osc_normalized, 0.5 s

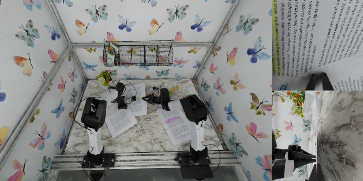R 430 -7 93, 32 91 -25, 13 -30 -94, 1. L 371 145 60, 6 -31 -95, -99 -17 -1, 13. Camera -122 73 873, 63 -2 -77, -2 -100 0

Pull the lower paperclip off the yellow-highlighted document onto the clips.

[0.002, 0.000, 0.008, -0.086, -0.053, 0.008, 1.00, -0.002, -0.001, -0.004, 0.003, -0.013, -0.007, 0.75]
